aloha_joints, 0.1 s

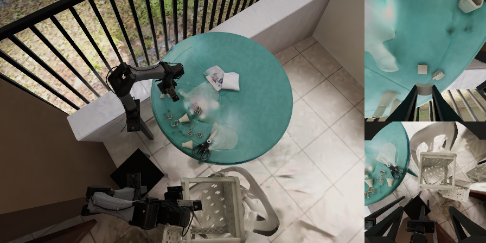R joints -13 77 99 -85 -6 -12, 274 -268 314, 44 3 -90, 3 -100 -2, 92. L joints 28 92 58 -57 0 89, 226 358 64, -3 -1 -100, -87 -49 3, 28. Camera 279 -166 1180, 2 27 -96, 100 -7 0
[0.483, 1.608, 1.020, -1.003, 0.004, 1.552, 0.30, -0.221, 1.348, 1.721, -1.487, -0.110, -0.212, 1.00]

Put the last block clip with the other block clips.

[0.617, 1.604, 0.998, -0.956, 0.008, 1.735, 0.00, -0.221, 1.348, 1.721, -1.487, -0.110, -0.212, 1.00]
